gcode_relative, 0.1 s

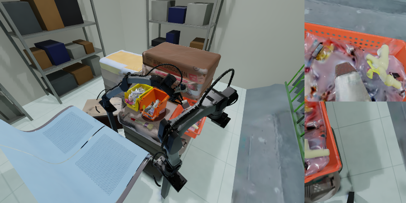R 280 -440 295, 47 2 -88, 3 -100 -1, 92. L 354 -174 209, 30 -79 -54, -91 -41 10, 36. Camera -290 -566 841, 50 56 -66, 74 -67 0

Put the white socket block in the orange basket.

T1 G91 G1 X0.0 Y0.0 Z0.0 A0.0 B0.0 C0.0 S93.2
T2 G91 G1 X-0.2 Y-0.1 Z-4.9 A0.5 B0.4 C0.1 S0.0
